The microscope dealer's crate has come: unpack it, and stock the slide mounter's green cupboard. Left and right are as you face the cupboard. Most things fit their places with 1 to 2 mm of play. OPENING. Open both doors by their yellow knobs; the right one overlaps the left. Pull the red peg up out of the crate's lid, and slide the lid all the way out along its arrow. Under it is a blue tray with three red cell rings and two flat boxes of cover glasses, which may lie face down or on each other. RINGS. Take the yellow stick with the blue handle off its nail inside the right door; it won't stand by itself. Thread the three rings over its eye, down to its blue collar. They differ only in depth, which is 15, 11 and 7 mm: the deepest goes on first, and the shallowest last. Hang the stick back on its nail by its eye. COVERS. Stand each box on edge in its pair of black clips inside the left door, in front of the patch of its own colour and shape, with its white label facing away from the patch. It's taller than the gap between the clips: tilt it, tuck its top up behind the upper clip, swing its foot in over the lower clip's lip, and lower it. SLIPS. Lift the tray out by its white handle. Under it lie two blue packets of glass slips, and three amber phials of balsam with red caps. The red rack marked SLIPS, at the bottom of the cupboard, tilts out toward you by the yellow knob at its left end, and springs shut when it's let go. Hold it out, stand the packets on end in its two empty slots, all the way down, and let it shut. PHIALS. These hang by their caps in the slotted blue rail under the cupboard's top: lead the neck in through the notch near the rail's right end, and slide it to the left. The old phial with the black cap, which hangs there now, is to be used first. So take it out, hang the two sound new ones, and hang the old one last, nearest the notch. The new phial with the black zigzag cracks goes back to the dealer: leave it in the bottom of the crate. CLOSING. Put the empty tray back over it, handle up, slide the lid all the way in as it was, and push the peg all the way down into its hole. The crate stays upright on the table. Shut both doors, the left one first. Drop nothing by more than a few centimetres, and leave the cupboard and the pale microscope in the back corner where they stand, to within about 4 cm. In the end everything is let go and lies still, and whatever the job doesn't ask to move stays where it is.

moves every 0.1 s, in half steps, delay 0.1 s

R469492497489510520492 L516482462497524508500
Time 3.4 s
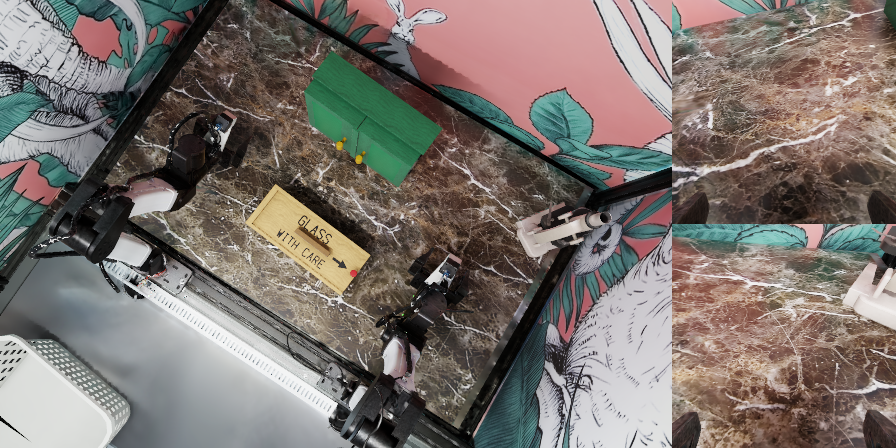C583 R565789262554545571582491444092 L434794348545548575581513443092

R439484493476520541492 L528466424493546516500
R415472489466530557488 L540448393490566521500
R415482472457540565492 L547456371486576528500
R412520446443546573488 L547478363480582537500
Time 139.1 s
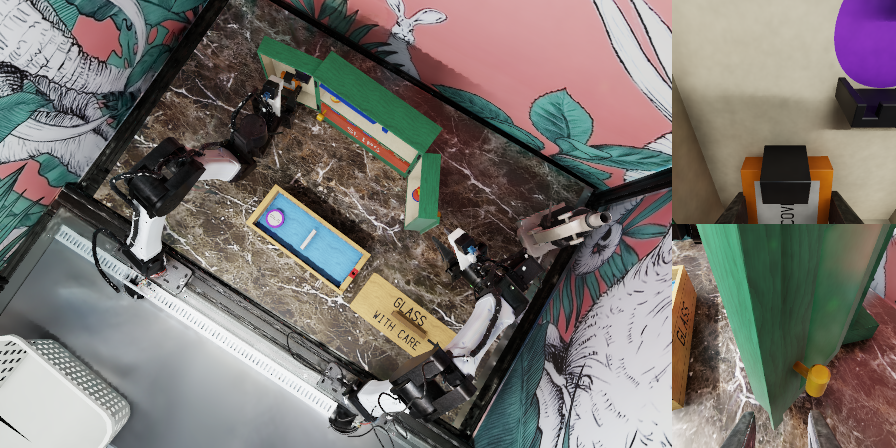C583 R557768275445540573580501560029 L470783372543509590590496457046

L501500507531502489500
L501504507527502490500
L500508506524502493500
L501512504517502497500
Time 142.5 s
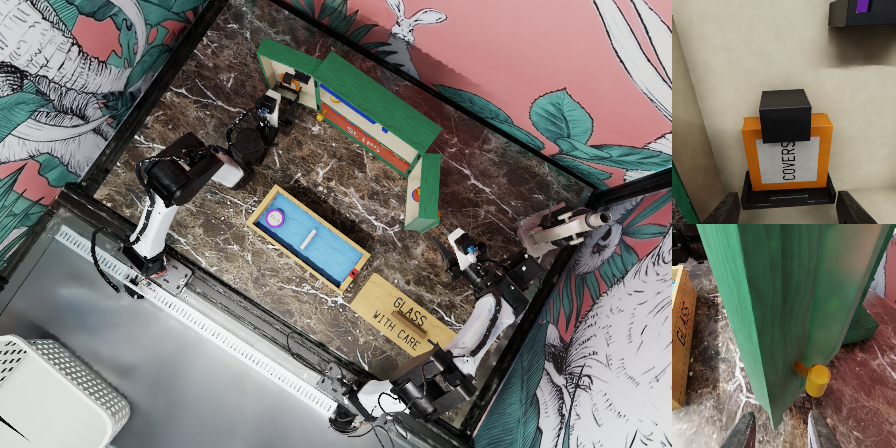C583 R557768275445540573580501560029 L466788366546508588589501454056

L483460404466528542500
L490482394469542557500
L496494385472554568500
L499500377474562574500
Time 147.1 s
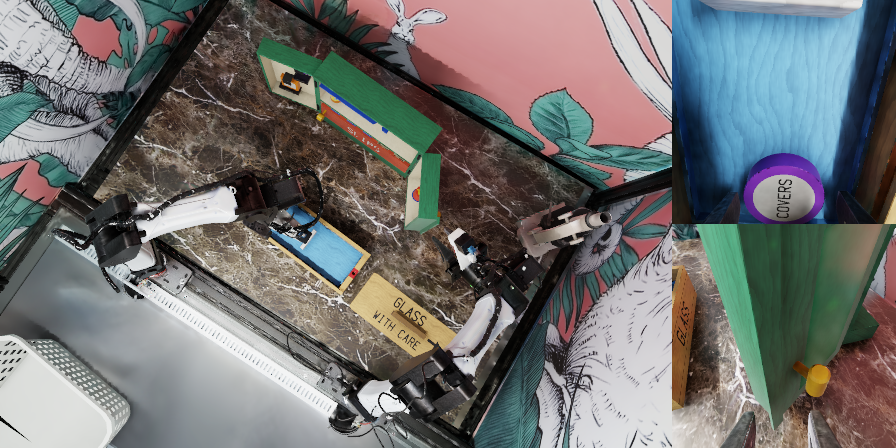C583 R557768275445540573580501560029 L460793288507600495447499415056

L501516501
L501514501
L503514503499498501495
L501512501499498501495
L501508501500498500494
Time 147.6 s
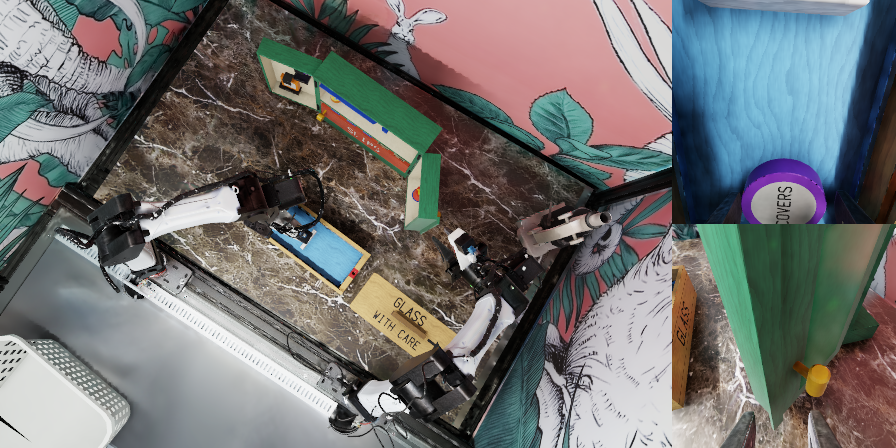C583 R557768275445540573580501560029 L461794288506600494447498415052

L499504501500498500494
L499502501500498500494
L499502501500498500494
L499502499500500500494
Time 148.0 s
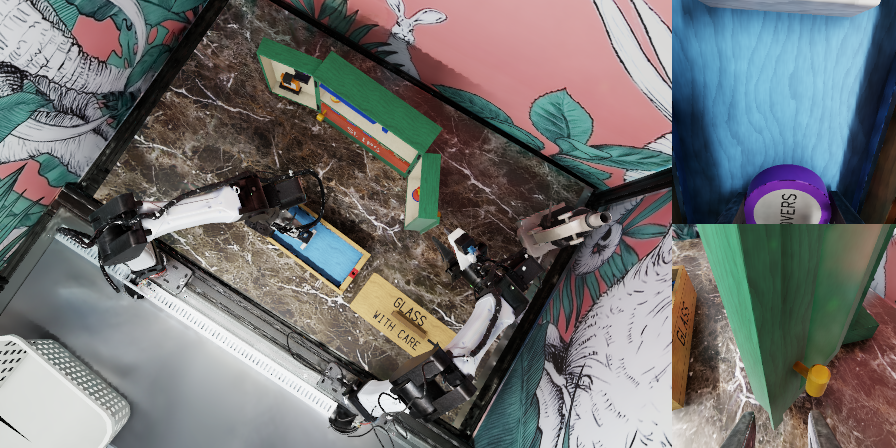C583 R557768275445540573580501560029 L461795288506600494448498415046

L499500499500500500495
L499500499500500500495
L497500500500500500507
L497500500
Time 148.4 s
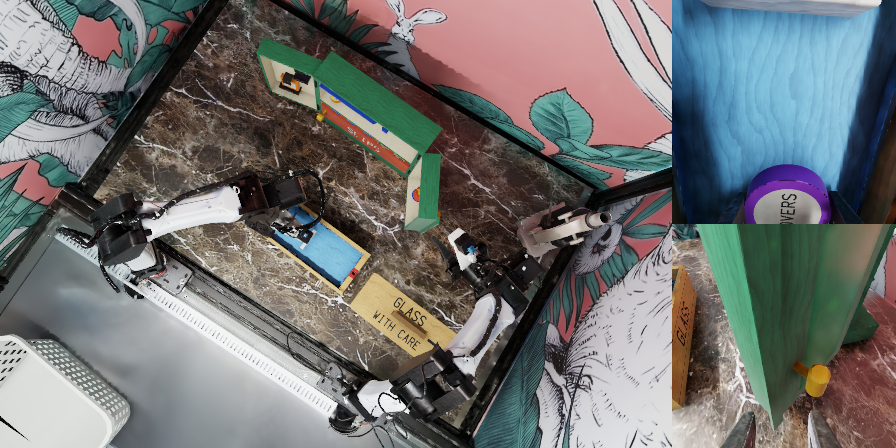C583 R557768275445540573580501560029 L461795288506600494448498415045

L499500499
hold
R490498473480520500500 L499460504501496499504
R479498445460540500500 L499418510501492496500
R469490424446554497500 L508394540506474480500
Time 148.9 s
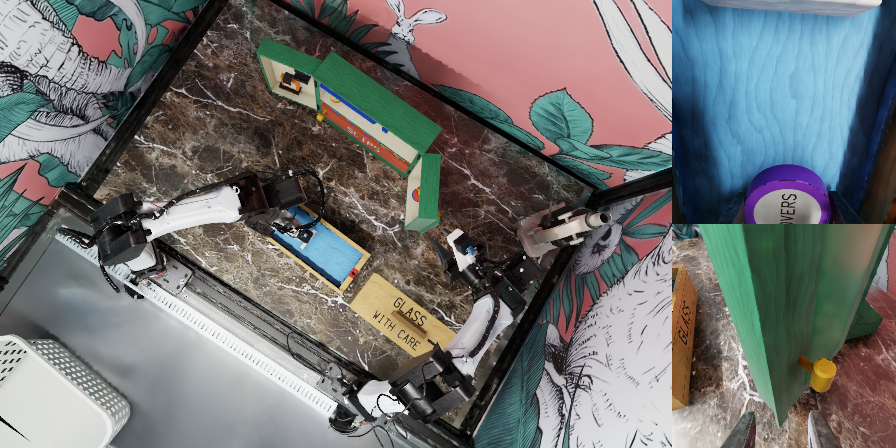C583 R553771271447545572583510555029 L460793288505600494449497414045

R480472426445562490500 L518378569511456463500
R485480434439568490500 L517394593513440453500
R479498434434572496500 L522412602514432449500
R468506439429574500500 L534424605516430445500
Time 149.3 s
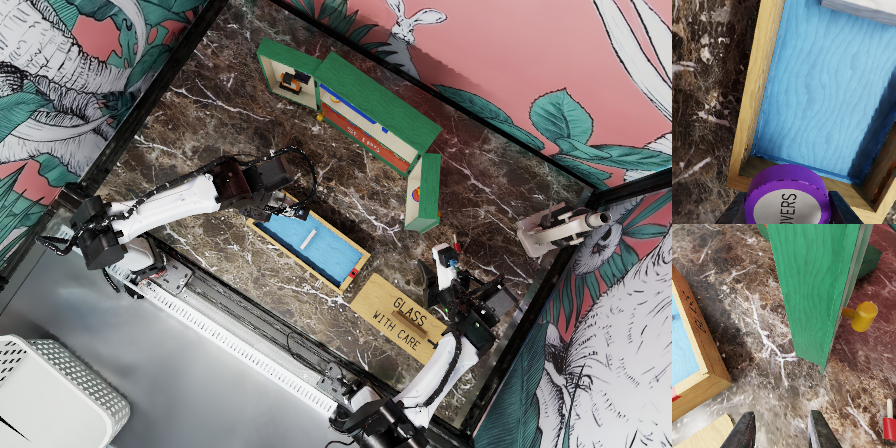C583 R547766261467564570594515531029 L461780298520598502469508405045

R460508438428578501500 L537430608517428441500
R451508445426580500500 L538432612518426439500
R445508448428582498500 L541430617521424436500
R441502455429586494500 L545430622524422434500
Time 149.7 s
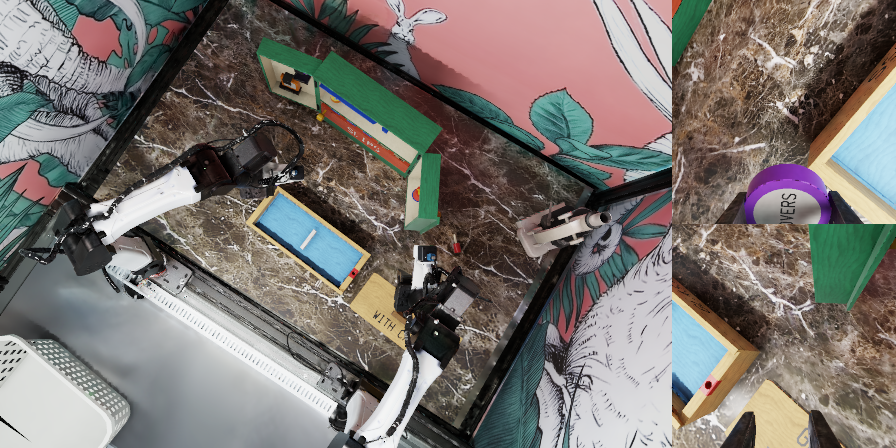C583 R534766254483585549598521497029 L463774313538591519508517402045

R441490463432588491500 L544430626526422432500
R439486467434590487500 L542432630527420431500
R439490467431590487500 L541432634528420429500
R469494469451572487500 L539436636528418429500
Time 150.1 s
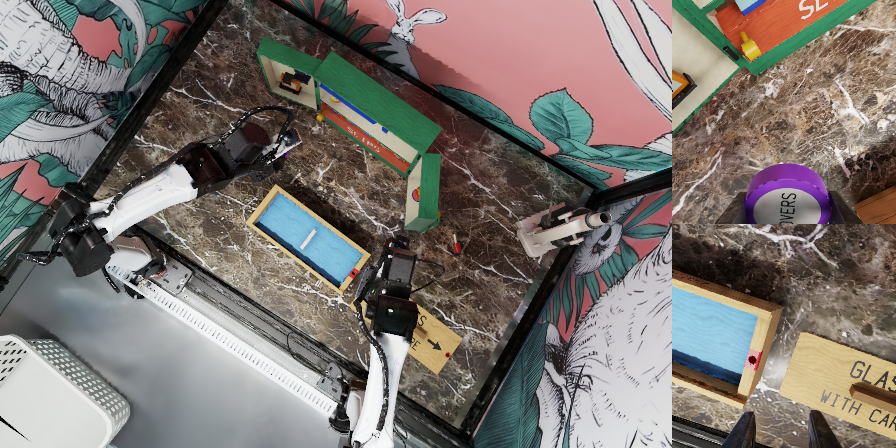C583 R516766253495599515590511458029 L467771331548575546553517417045

R500492472473552487500 L537446636528418429500
R521490473490534487500 L534448633527422434500
R521486487499520487500 L530444632528426435500
R518486496503512489500 L528438616524444448500
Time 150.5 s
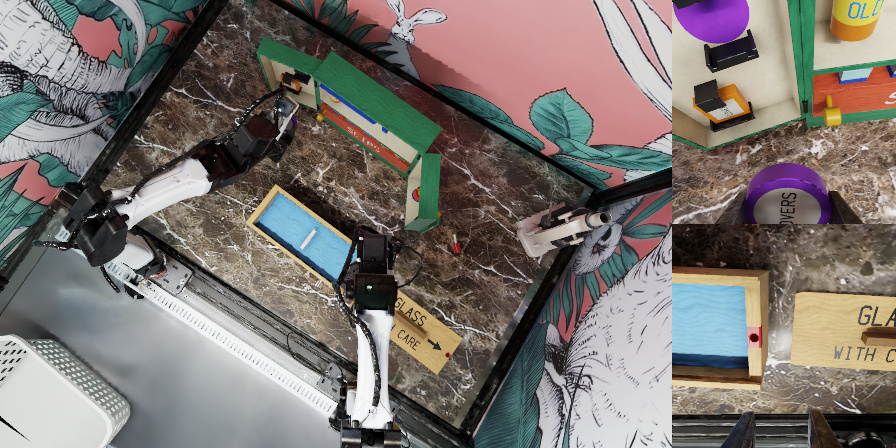C583 R514766250499600501581502442029 L470772345544562566579509439045

R517486500504508490500 L531426602523464460500
R513486501504504493500 L530420581521478470500
R508486503506500494500 L525428562517488477500
R506490503 L517446542514492483500
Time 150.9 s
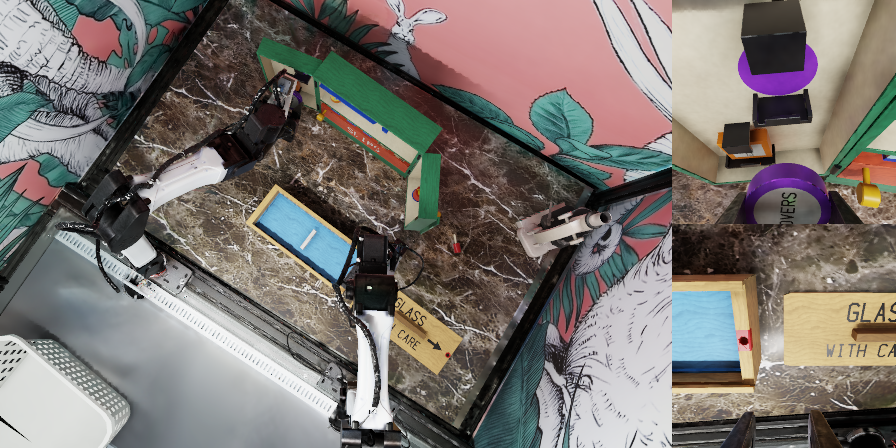C583 R515766249502600501579499438029 L474770357539552576589500455045

R503494503 L513458530511494489500
L511460523511496489500
L511458523511496489500
L511458523511496489500
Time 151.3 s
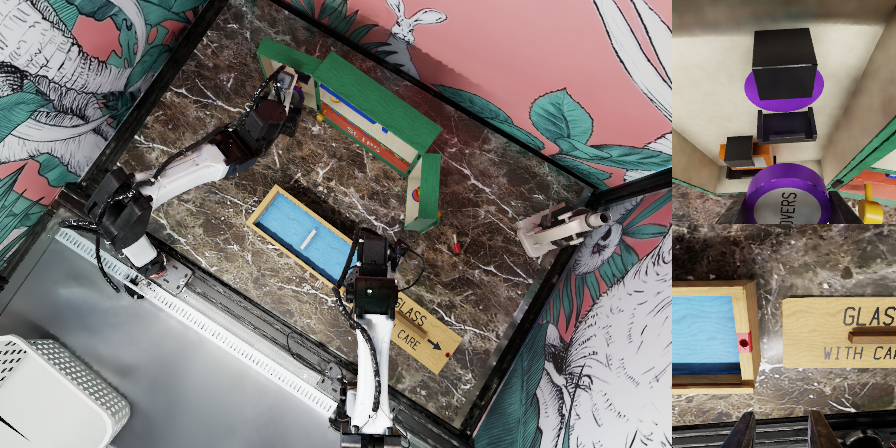C583 R516764249504600503578499438029 L474769359538551577590499456045

L511458523511496489500
L508462520511496492500
L506474514508498494500
L501488507
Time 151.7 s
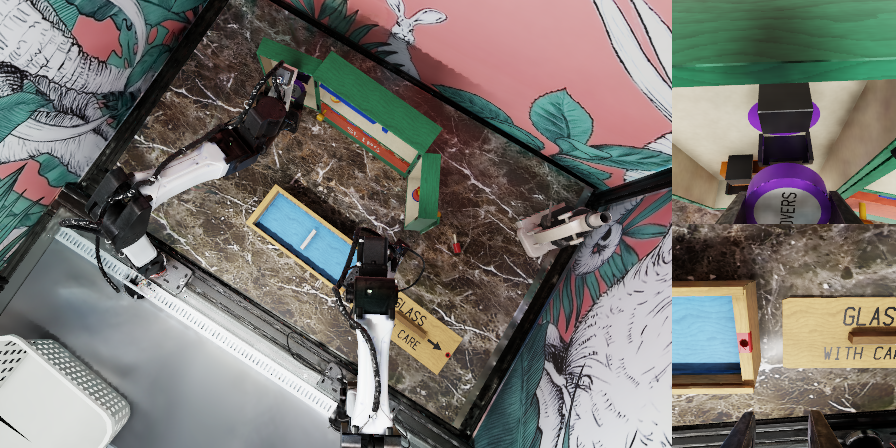C583 R516764249504600503578499438029 L475765361540547579590497457045

hold
hold
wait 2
L504500507504498499500
L508498514508496497500
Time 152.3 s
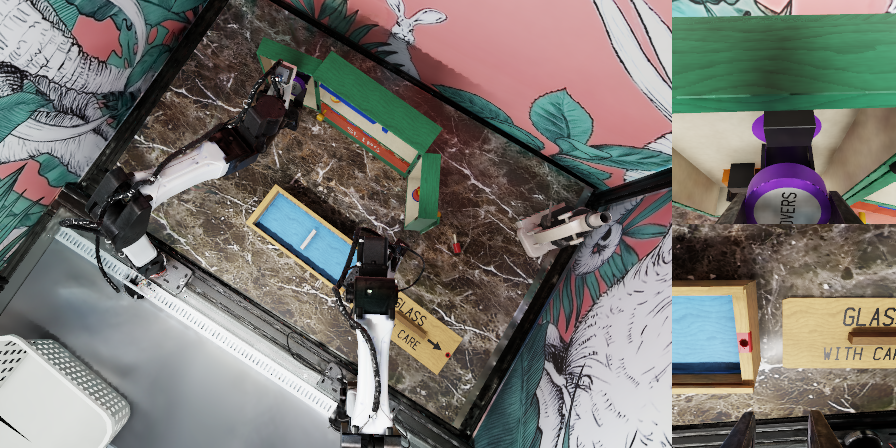C583 R516764249504600503579499439029 L475764362540545580590496457045

L510496521513496496500
L511492523517496494500
L510480521514496494500
L508474520513498496500
